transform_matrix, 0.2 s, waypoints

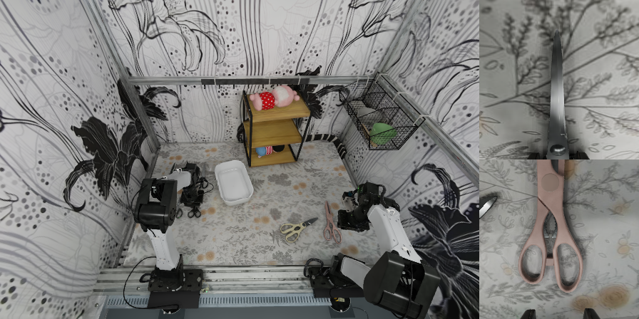R 168 -366 102, 11 1 -99, -15 -99 -3, 33. L 313 277 13, -3 0 -100, -1 -100 0, 21. Camera -128 62 893, 64 -1 -77, -1 -100 -1
right matrix: 0.983 -0.145 0.112 0.168 -0.147 -0.989 0.012 -0.366 0.109 -0.028 -0.994 0.102; gripper: 0.033
left matrix: 0.999 -0.012 -0.029 0.313 -0.012 -1.000 -0.002 0.277 -0.029 0.002 -1.000 0.013; gripper: 0.021

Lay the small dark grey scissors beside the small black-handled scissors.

right matrix: 0.983 -0.145 0.113 0.168 -0.147 -0.989 0.011 -0.366 0.110 -0.028 -0.994 0.102; gripper: 0.034
left matrix: 1.000 -0.004 -0.021 0.310 -0.004 -1.000 0.006 0.285 -0.021 -0.006 -1.000 0.017; gripper: 0.000
